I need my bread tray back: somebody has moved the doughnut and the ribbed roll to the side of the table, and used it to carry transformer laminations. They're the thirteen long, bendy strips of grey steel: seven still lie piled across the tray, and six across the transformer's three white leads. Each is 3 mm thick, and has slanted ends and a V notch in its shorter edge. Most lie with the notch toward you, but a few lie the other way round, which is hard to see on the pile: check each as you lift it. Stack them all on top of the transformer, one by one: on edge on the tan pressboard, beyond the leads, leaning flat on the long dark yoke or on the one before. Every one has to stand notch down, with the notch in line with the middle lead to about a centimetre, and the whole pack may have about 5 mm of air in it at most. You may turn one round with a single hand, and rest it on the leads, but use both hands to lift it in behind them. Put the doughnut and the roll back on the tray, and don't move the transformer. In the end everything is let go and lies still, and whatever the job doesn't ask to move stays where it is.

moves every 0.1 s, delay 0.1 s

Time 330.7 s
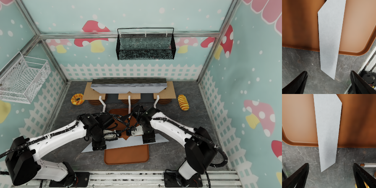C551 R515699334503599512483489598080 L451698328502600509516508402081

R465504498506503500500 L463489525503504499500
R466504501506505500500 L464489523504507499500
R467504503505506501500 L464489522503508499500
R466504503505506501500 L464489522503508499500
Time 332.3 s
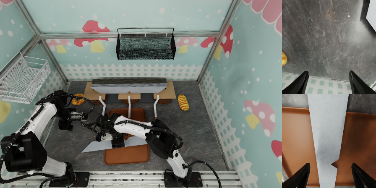C551 R474709330503600509483492598078 L403693354504599510507510401078

R503515498495502498500 L485490517505504499500
R503515499495502498500 L487490516505503499500
R503512501496502498500 L489491514504502500500
R503513502497502499500 L493491512504502500500
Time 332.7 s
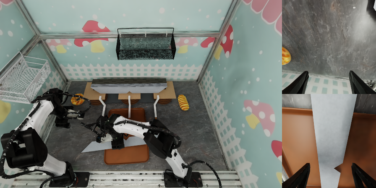C551 R474711328504600504483496598078 L399692357505599511503511401078

R503514502 L495492510504501500500
R502514501 L496492508504500499500
R503517501 L497493508504500499500
R504517500 L497492508504499499500
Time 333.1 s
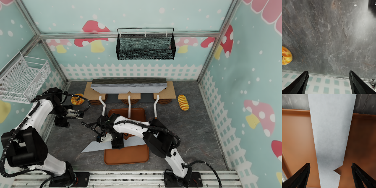C551 R473712329503600503484497599078 L398692357505599512501512401078

R505515500499501497500 L497492508503499500500
R505513500499501498500 L497493507503499500500
R505511500 L498496505
R506511500
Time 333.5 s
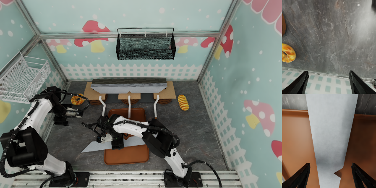C551 R473714329503600503484497599078 L398690359505599514502514401078

R506510499499501498500
R505508500
R503505501
R502503501
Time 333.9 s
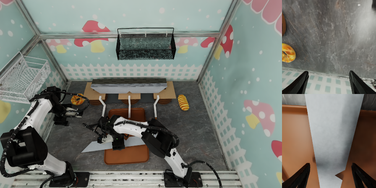C551 R474716329504600503484498599078 L398690359506599514502514401078

R501502500
hold
hold
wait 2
R500500500500500499476
